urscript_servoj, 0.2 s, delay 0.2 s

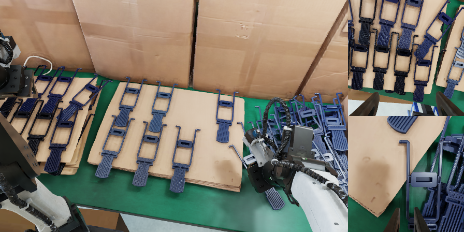R joints -3 63 29 -32 -16 -34, 236 -196 55, 41 26 -88, 56 -83 2, 19. L joints 41 88 92 -77 9 26, 261 422 230, 32 7 -94, 23 -97 1, 76. Camera -111 -32 728, 59 10 -80, 16 -99 0
servoj([-0.0557, 1.1014, 0.5103, -0.5565, -0.2853, -0.5940]) # right
rq_move(203) # right
servoj([0.7174, 1.5358, 1.6011, -1.3370, 0.1625, 0.4604]) # left
rq_move(48) # left

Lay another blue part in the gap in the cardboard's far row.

servoj([-0.0462, 1.1198, 0.4813, -0.5147, -0.2621, -0.5788]) # right
rq_move(205) # right
